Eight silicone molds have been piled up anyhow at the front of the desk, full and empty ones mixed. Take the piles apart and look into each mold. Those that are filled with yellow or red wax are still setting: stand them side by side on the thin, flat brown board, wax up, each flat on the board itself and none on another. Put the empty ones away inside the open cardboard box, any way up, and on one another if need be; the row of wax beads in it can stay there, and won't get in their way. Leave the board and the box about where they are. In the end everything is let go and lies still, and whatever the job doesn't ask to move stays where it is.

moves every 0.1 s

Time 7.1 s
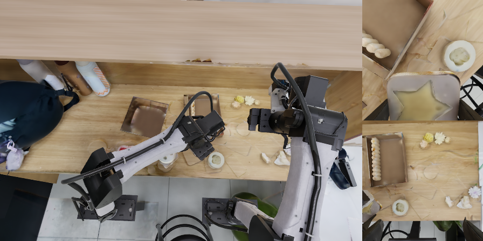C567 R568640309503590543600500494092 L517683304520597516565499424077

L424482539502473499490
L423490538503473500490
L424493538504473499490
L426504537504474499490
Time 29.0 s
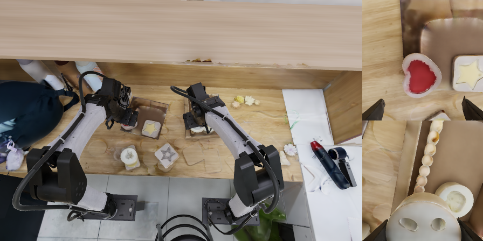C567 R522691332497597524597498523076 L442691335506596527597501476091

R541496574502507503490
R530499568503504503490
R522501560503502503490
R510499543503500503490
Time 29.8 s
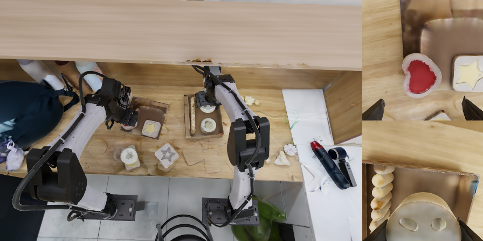C567 R534697356498597524599498515076 L442691335506596527597501476091

R502487509503499502490
R502488508503499502490
R502488508503499502490
R502490507502499502490
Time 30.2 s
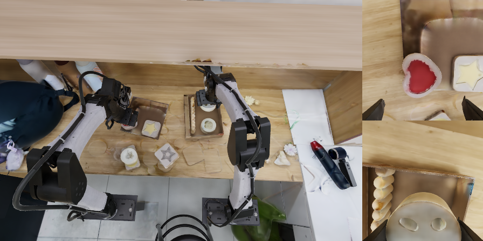C567 R535696358498597526599499515076 L442691335506596527597501476091

R501493504
R500497502
R499500500
hold
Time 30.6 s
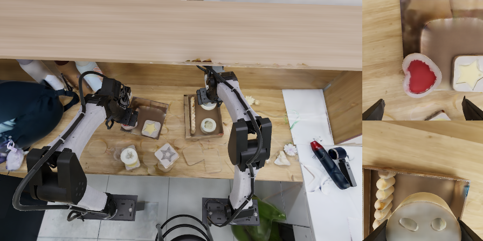C567 R535694359496596527599500516076 L442691335506596527597501476091

hold
hold
R500510500 L492495496500497500500
R500520500 L484491491501495500500
R500534499 L464479480502489500500
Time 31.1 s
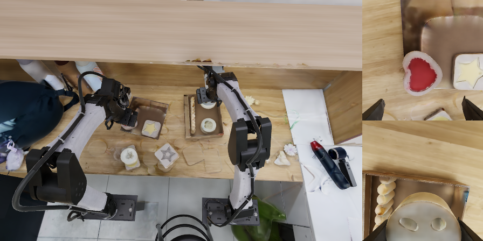C567 R534695361496595530599500516076 L440690334506596526597500478091

R501547493497500499490 L444468470503484500500
R502544491496500499490 L432463462504480500500
R502534490496500499490 L431466459503480500500
R502518492497500500490 L433470458502481500500
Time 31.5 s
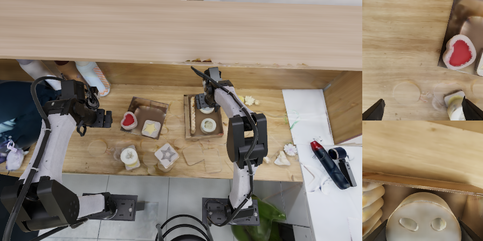C567 R534706360496596528599500516076 L420677325499595531600502499091

R501510494 L435470460502483499500
R501508495 L444468469504486500500
R501508495 L452468476505489501500
R501508495 L469477484504494500500
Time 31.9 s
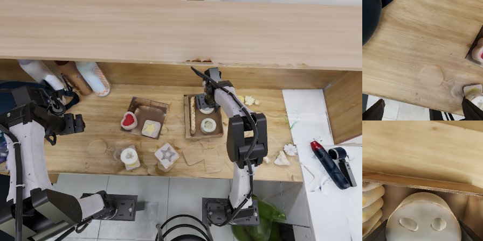C567 R534707360495596528599500516076 L399668314492595530598502521091

R502508495 L479484489503496500500
R502507495498500499514 L491491494
R501505497499500499511 L496496497
R500503498499500499507 L499498498
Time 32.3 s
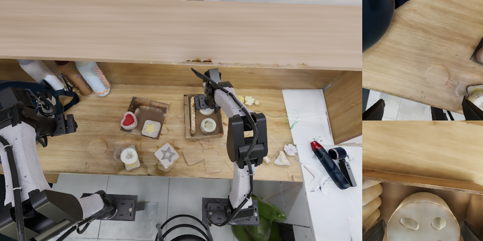C567 R534708359495596527599500516087 L393665312490594532597502524091

R501503498 L500498498
R501502498 L499498498
R500502498 L499499498
R500502498
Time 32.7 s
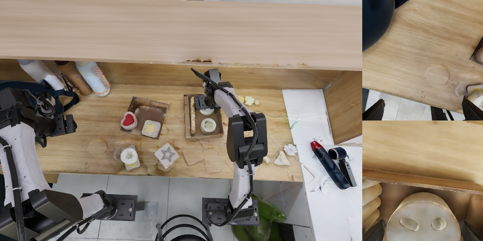C567 R534708359495596527599500516087 L393665312491594532597501524091

hold
R500491498
R500481499
R500468502
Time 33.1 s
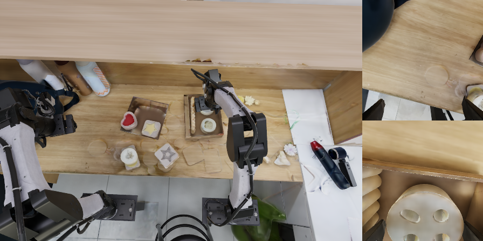C567 R535708356496598521599501516087 L393665312491594532597501524091

R499456509505501501500
R481453500507497501500
R464454487508494501500
R445455471508490502505
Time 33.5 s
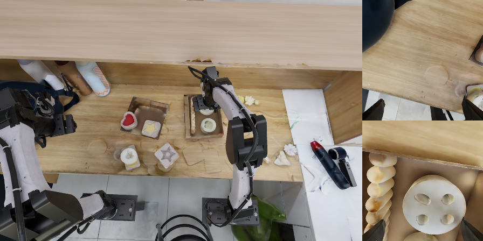C567 R529702353495598520598500521088 L393664311491594533597501524091

R432458459508488502505
R430464453507489502500
R432470452506490502500
R433473452505491502500
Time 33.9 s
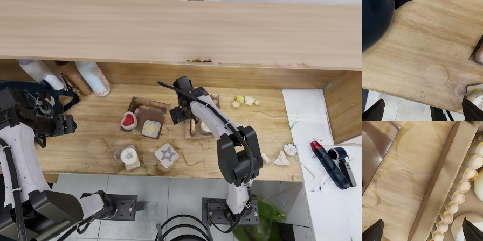C567 R505697337492598520592500538091 L393664311491594533597501524091

R433474452505491503500
R434475451505492503500
R435475451505492503500
R434476452505492504500
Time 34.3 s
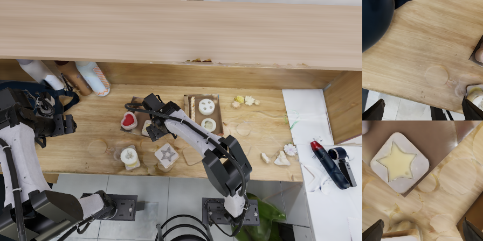C567 R482696319490598518585500552091 L393664311491594533597501524091

R431475455506492505500
R429478457506492505500
R431488457504492504500
R441498462503494502500
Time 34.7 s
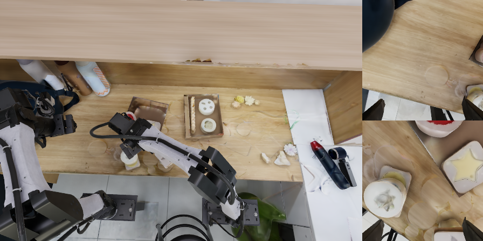C567 R459692303484597518577500564091 L393664311491594533597501524091

R450501469502496502500
R465500482503498503500
R476500491503500503500
R485495499503502503500
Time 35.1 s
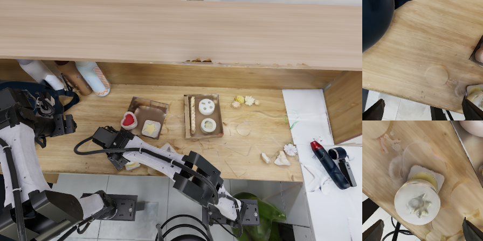C567 R450697296485598517573499568091 L393664311491594533597501524091

R488492503503502504500
R489489503503502504500
R489488502503501504500
R490488502503501504500
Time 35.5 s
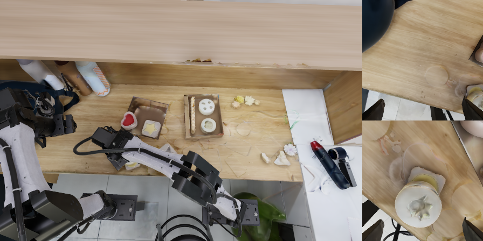C567 R449697296485597517574499568091 L393664311491594533597501524091

R490489502503501504500
R492491501503501503500
R494493501502501503500
R497496501
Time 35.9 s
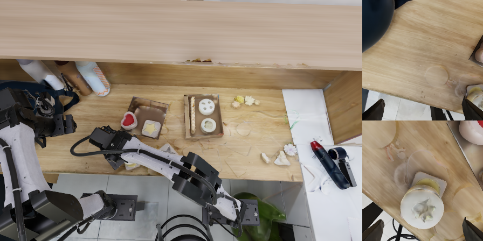C567 R447695297483597519574500567091 L393664311491594533597501524091

R499497501
R500497500
R501497500
R501498500
R501498500
R501498500
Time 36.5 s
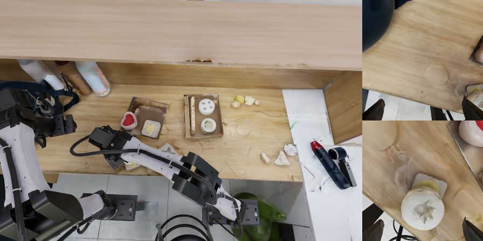C567 R446695297482596520575500567091 L393664311491594533597501524091

R501498500
R501498500
R501498500
R501498500
R501507499
R500517499
R502528498
R503534497
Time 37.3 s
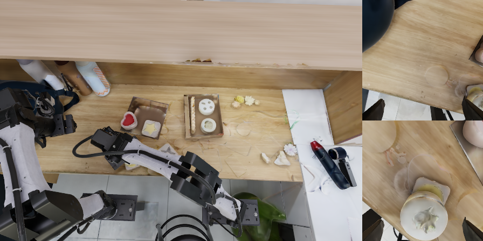C567 R445699297480596521575501567091 L393664311491594533597501524091

R504531496
R504527496499500497500
R504520497499500497500
R504518497499500496500
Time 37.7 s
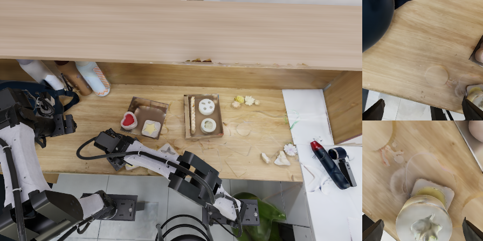C567 R445703297479595522575501567091 L393664311491594533597501524091

R504516497498500496500
R503515497499500496500
R503515497499500496500
R503515497498500496500
R503515497498500496500
R503511498499500497500
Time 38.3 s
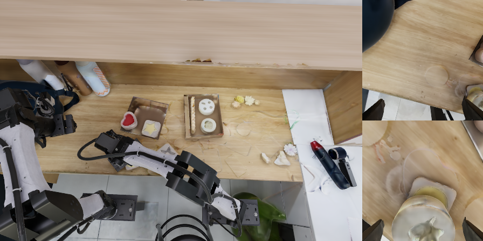C567 R446706297481596521575500567091 L393664311491594533597501524091

R501505498
hold
hold
hold
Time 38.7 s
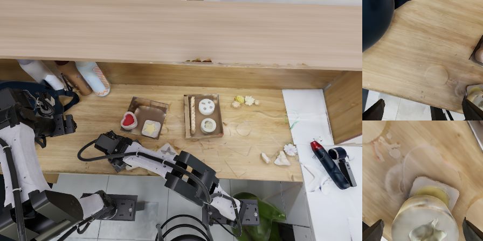C567 R446707296482596521575500567091 L393664311491594533597501524091

hold
R501501500500500500465
R501501500499500500465
R501501500499500500483
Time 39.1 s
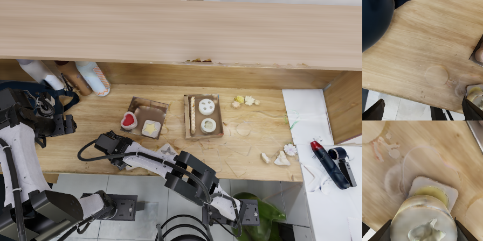C567 R446707296482596521575499567068 L393664311491594533597501524091

R501501500499500500489
R501492500499500500489
R501483500499500500489
R512468506500502501490
R521455514501504503490
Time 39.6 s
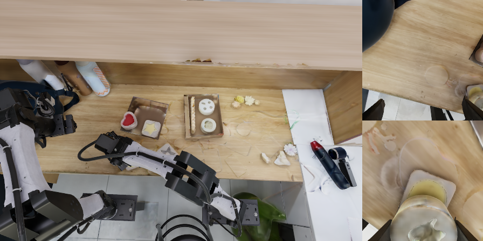C567 R449706295487597518575497566068 L393664311491594533597501524091

R539447524501508504490
R552442537503511507490
R563447542504513508490
R567456540504512507490
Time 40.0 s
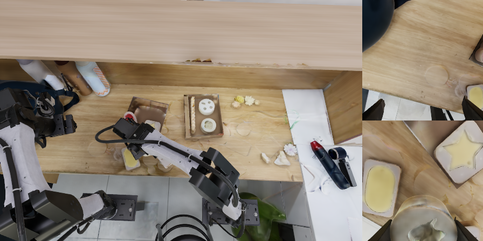C567 R469695305490597520584498555068 L393664311491594533597501524091

R569466537503510505490
R568471536503510505490
R569474536503509504490
R569476536503509504490
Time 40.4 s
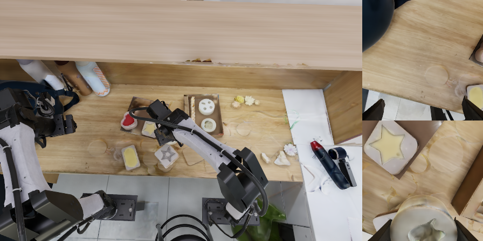C567 R491691314493597521591498542068 L393664311491594533597501524091

R569479535504508504490
R570483534504508504490
R568488533504508504490
R565491535505507504490
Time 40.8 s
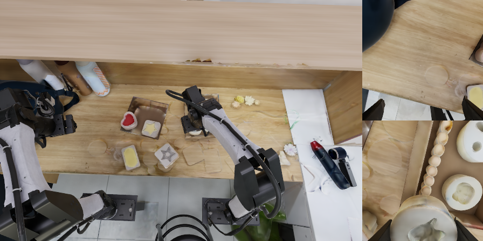C567 R520690326496597522597498525068 L393664311491594533597501524091

R553498529505505503490
R542503523505503503490
R524507513503499502490
R512509507502498502490
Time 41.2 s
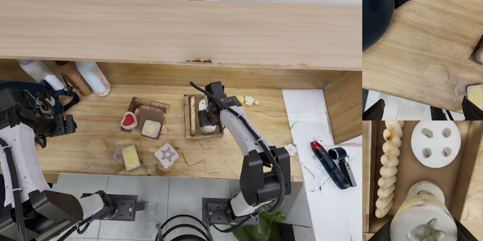C567 R534692332498597526598498517068 L393664311491594533597501524091

R503505504501497502490
R501502503501498502490
R501498504501498502490
R501497504
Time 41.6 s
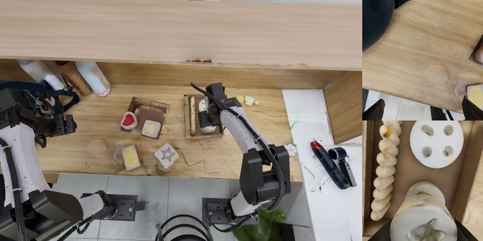C567 R535695332497597525598498519068 L393664311491594533597501524091

R501496504
R500496504
R500496504
R499496504
